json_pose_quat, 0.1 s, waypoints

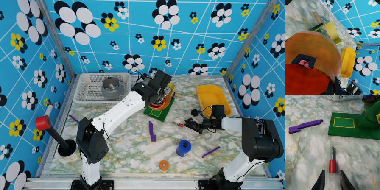R 325 -191 49, 30 81 -50, 94 -35 0, 26. L 390 -31 260, 64 -35 -68, 34 -66 67, 4. Camera -126 86 876, 62 -2 -78, -1 -100 2
{"right": {"position": [0.325, -0.191, 0.049], "rotation": [0.288, -0.711, -0.493, -0.410], "gripper": 0.026}, "left": {"position": [0.390, -0.031, 0.260], "rotation": [0.294, 0.869, 0.288, 0.274], "gripper": 0.004}}

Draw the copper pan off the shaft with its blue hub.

{"right": {"rotation": [0.283, -0.715, -0.491, -0.409]}, "left": {"position": [0.385, -0.026, 0.294], "rotation": [0.317, 0.855, 0.290, 0.291], "gripper": 0.000}}
